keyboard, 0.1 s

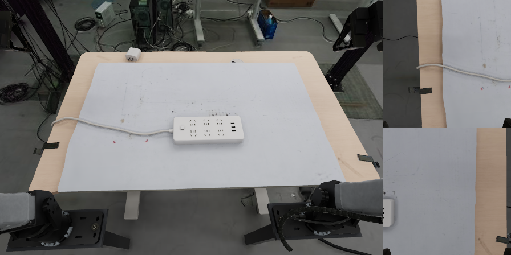R 351 254 366, -2 89 45, 100 0 5, 93. L -353 250 334, 1 89 46, 100 -2 1, 93. Camera 559, 2 84 54, 100 -2 0

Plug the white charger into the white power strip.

L> d4 f7 w13 i1
